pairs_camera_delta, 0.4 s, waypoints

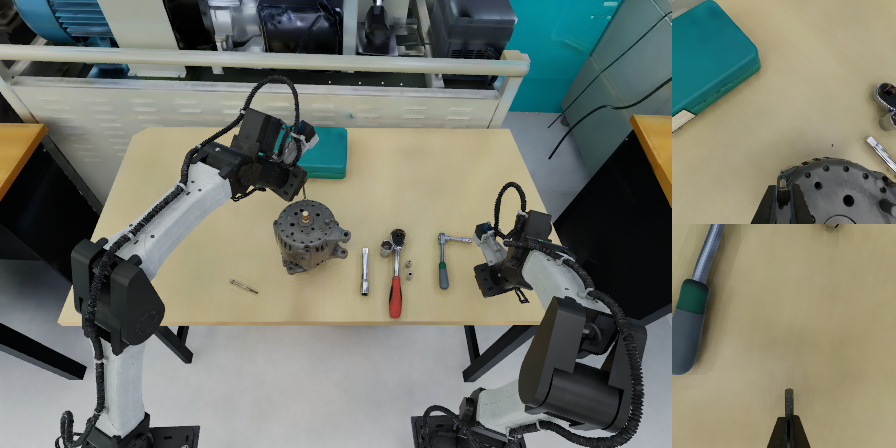R 337 128 876, -2 29 96, 97 -24 10, 3. L -76 -95 840, 44 1 90, 75 55 -37, 8. Camera 844, 2 -57 -82

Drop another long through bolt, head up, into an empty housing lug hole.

R: position x=-1 y=-1 z=+1 rotation rx=+0.2 ry=-0.2 rz=+0.1 grip=-3 | L: position x=+2 y=+5 z=+14 rotation rx=-0.8 ry=-0.5 rz=+0.3 grip=-8
